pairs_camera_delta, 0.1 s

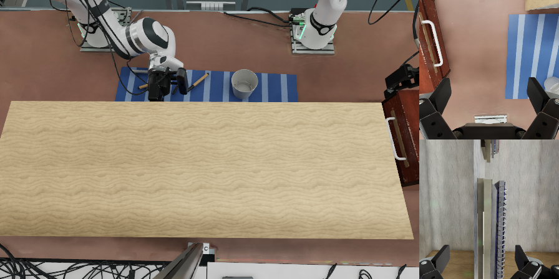R -172 -53 800, -1 95 -32, 0 -32 -95, 88. L 480 -106 620, 0 36 93, -100 -7 2, 88. Camera 1034, -1 -32 -95

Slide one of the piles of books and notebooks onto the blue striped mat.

R: position x=+0 y=+5 z=-2 grip=+1
